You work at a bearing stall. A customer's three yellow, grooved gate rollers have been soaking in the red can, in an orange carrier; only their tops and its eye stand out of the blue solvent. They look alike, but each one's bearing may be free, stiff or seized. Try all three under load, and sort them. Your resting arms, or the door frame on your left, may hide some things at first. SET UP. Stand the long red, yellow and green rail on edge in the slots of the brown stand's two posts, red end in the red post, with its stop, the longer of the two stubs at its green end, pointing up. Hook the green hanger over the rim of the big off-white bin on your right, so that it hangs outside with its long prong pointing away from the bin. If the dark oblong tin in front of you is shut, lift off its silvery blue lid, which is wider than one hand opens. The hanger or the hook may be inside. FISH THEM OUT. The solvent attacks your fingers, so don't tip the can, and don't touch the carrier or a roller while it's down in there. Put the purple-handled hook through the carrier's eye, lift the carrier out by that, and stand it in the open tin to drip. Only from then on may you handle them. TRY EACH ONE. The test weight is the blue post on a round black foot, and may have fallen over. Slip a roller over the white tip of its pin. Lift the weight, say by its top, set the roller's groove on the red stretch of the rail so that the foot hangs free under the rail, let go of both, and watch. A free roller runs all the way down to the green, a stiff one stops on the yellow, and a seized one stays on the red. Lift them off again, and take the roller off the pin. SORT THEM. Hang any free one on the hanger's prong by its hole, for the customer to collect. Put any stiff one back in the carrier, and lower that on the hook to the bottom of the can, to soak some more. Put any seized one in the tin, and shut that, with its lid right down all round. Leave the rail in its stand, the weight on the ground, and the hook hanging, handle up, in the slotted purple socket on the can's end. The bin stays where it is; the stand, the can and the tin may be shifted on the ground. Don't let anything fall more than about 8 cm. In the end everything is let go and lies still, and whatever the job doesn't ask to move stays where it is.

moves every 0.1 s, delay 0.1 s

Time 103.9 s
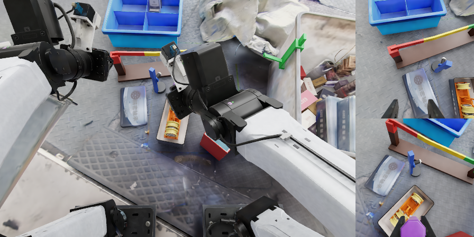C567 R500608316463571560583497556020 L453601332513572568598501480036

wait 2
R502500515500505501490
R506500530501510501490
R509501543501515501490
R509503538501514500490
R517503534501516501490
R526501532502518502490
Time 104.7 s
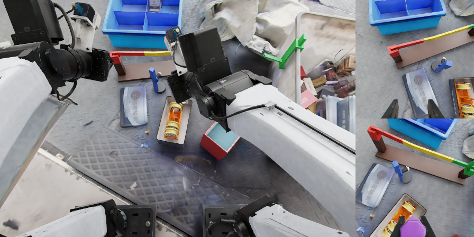C567 R502608326470571564589496545020 L453601332513572568598501480036

R529502531502519502490
R535502524502519501490
R538502516503519501490
R541502511503519501490
R544504510502520501490
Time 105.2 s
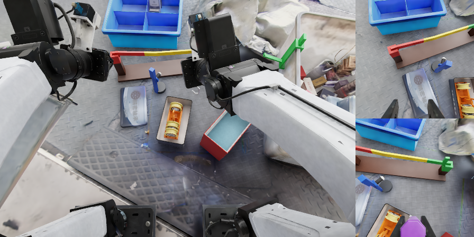C567 R514607335485569570597497524020 L453601332513572568598501480036

R546508508501519501490
R548511507500520501490
R534512504500514500490
R533511504500514500490
R536511505500514500490
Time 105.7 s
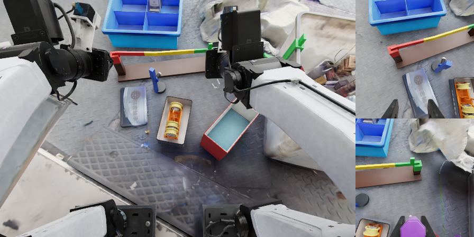C567 R531606340502567574600498500020 L453601332513572568598501480036

R543511508499517501490
R536512506499514500490
R534510507500514500490
R536506509501515500490
R543504512502517501490
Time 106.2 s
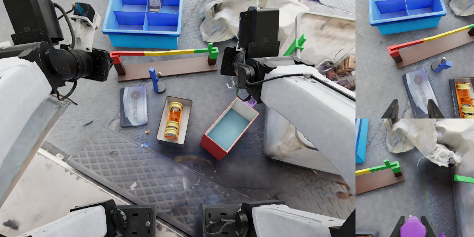C567 R544608341514568572599498484020 L453601332513572568598501480036

R535503510502514500490
R534506505502515500490
R536510501501518501490
R535511501501518501490
R535519492500520500490
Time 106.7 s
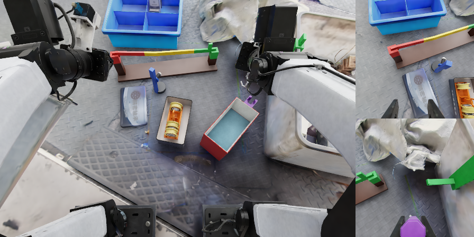C567 R559610343528567568593499462020 L453601332513572568598501480036

R530525484500520500490
R525528480500519500490
R519535469500521501490
R512534463501523501490
R507526471502518500490
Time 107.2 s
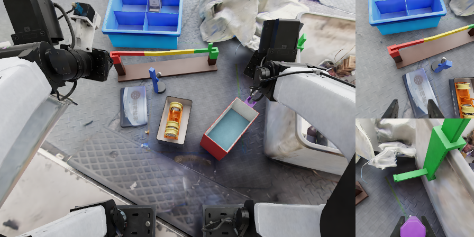C567 R567616337541567561583500444020 L453601332513572568598501480036

R501516482502512499490
R496508492504507499490
R497506495503504499490
R499509493501503499490
R502508493500503499490
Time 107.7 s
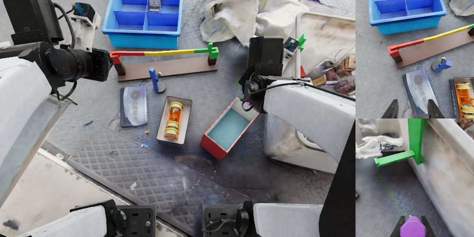C567 R566621332547567558576502436020 L453601332513572568598501480036

R503507493499503498490
R502508493
R502508493
R497503490500501499490
R494496487503501499490
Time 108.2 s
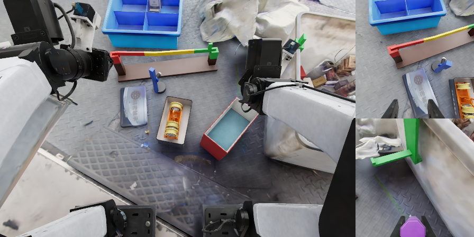C567 R566622331549566557575501434020 L453601332513572568598501480036

R491495488503501500490
R491493490504501500490
R492497492
R493503490
R495502492
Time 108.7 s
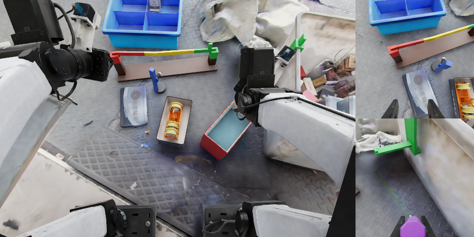C567 R562622326549565559575503434020 L453601332513572568598501480036

R497501494
R497501495
R497503494500500500490
R497503494
R498501496
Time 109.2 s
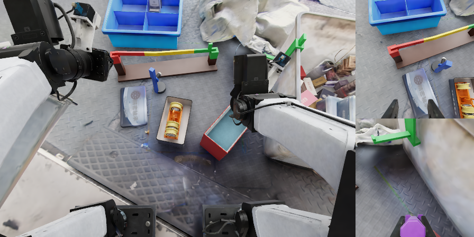C567 R561624324549565558575502434020 L453601332513572568598501480036

R499498499
R500497500
R500497500
R500497500
R500497500
R500498500
R500498500
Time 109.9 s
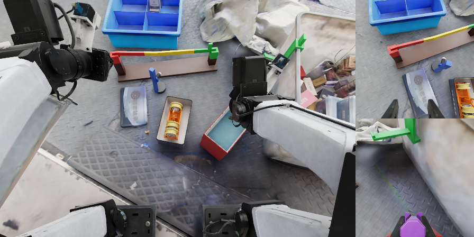C567 R560624324549565558575503434020 L453601332513572568598501480036

R500499499
hold
hold
hold
hold
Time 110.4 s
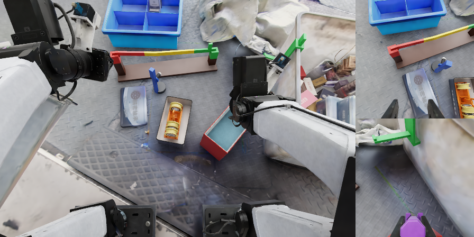C567 R560623324549564559575503434020 L453601332513572568598501480036

R500502499
R500505499498500500490
R500508498497500500490
R500510497496500500490
R500513497495500499490
R501516496494500499490
R501515496494500499490
R501511497495500500490
R500510497496500500490
R500510497496500500490
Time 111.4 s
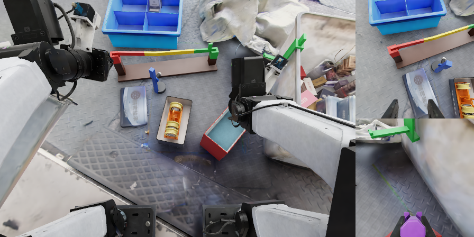C567 R560625324550565557575501434020 L453601332513572568598501480036

R500510497496500500490
R500509497496500500490
R500508497496499500490
R500506497497499500490
R500505497497499500490
R500504497
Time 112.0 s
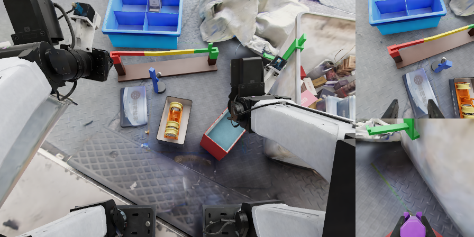C567 R560626324550566557575501433020 L453601332513572568598501480036

R500504497
R500503498
R499503498
R499503499
R499502499
R499502498
R499502498
R499502499
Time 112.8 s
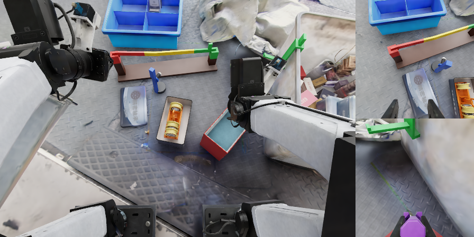C567 R560627323550566556575500434020 L453601332513572568598501480036

R499502498
R499502498
R499502498
R500502498
R499502498
R500501498
R500501498
R500501499
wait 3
R500499501501501500524 L514494503504502498500
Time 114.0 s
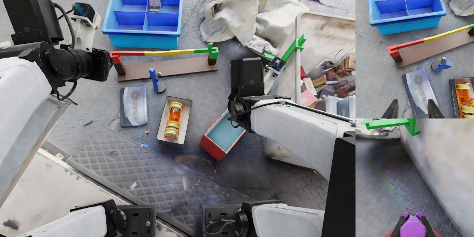C567 R560627323549567556575499434020 L453601332513572568598501480036

R500499501501501500524 L528489506508504496500
R501498502502501500517 L540484508512506495500
R501492508506501500500 L534482508512505495500
R501491509506501500500 L534479510514504495500
R501491509506501500500 L536480510515504495500
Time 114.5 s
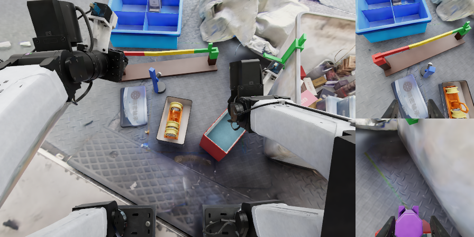C567 R560629321549570552576496435042 L463600333520567571596499474036

R501492508505501500500 L542482509516504495500
R497482498505501500500 L540489509516505494500
R493472487505501500500 L534493511515505493500
R490462478506501500500 L530498512515506492500
R494470478503501499500 L522496512512504493500
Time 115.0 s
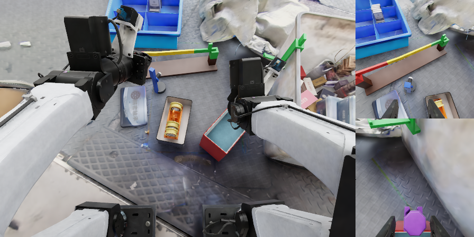C567 R558624321547567557576502435042 L479600334530556577594498465036

R496480469496498500514 L511503509513505494500
R496488461489494500514 L498508507515506495500
R492485455487489502508 L492514505517507495500
R490480457487487503500 L488520504517508495500
R490480461485486503500 L490520502520509495500
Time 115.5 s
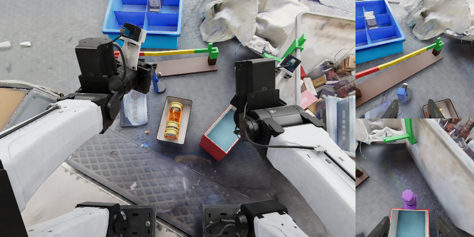C567 R556611312543566562579506439055 L480610335538547580591495460036

R490479465484485503500 L491519500521510496500
R491482473486487502500 L494508501520509497500
R484492491486486502500 L497503509521509498500
R478502509485486503500 L500503516521508498500
R473505522486485503500 L499512517519507498500
